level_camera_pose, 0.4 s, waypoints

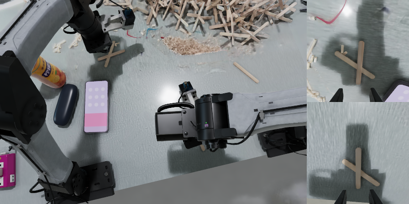R 47 639 52, -3 100 0, 95 3 32, 30. L -220 636 309, 2 100 1, 38 0 -93, 35. Camera 707, -11 97 20, 99 11 0
R512660263497600500595503532030 L445659327502600501538500407035

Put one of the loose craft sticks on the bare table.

R513660263500600500595500532030 L446661327499600499532499405034
